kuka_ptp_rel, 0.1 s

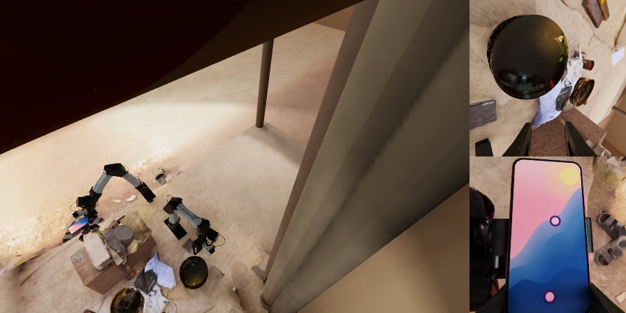R joints -7 105 65 -14 -6 -9, 453 -262 218, 59 4 -81, 8 -100 0, 73. L joints 107 99 70 -66 37 1, 10 535 261, 60 12 -79, 75 27 61, 37. Camera 201 1102 1818, -47 -48 -74, -72 70 0

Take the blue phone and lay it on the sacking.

R: PTP_REL {A1 1.09, A2 5.43, A3 2.33, A4 2.83, A5 1.15, A6 1.83}
R: GRIP(32.1)
L: PTP_REL {A1 2.49, A2 1.76, A3 -0.99, A4 0.99, A5 1.02, A6 2.34}
L: GRIP(33.4)
